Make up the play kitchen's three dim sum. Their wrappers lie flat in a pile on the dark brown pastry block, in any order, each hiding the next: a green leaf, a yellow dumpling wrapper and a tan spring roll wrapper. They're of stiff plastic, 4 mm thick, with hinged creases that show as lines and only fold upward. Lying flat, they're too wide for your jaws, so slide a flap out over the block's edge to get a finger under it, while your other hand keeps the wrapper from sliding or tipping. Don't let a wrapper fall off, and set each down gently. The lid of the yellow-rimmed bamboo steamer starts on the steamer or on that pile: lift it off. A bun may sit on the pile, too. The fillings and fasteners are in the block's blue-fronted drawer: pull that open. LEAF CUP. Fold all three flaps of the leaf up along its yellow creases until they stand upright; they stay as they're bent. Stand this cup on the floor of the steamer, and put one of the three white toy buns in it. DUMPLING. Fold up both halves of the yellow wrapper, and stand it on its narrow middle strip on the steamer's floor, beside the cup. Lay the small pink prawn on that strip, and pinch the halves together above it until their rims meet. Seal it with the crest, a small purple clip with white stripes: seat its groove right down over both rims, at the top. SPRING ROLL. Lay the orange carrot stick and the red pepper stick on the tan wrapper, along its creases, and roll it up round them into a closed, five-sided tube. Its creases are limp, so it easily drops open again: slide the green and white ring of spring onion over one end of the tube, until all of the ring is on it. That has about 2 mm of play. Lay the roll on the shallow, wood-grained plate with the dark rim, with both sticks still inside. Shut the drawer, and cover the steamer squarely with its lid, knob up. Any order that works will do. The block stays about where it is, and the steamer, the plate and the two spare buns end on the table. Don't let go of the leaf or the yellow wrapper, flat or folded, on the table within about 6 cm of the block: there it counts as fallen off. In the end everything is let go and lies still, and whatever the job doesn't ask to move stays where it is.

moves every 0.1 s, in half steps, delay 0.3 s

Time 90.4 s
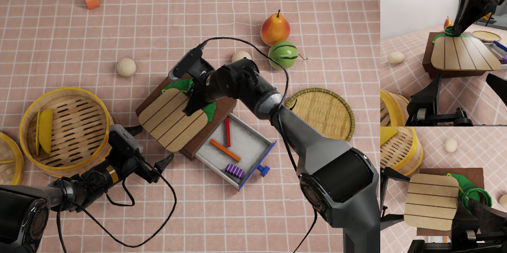C569 R497714353464589527563501578019 L476726328564543564571500429099

R550496460482542504500
R551510458481542502500
R550514460481544502500
R555514460482544499500
R557514461484544498500
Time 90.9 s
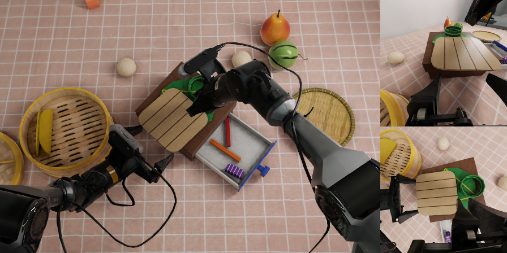C569 R503709346467591526578511562019 L476726328564543564571500429099

R559520461486544498500
R557522466488544497500
R541512480492532497500
R532514488496530500500
R525514493498526501500
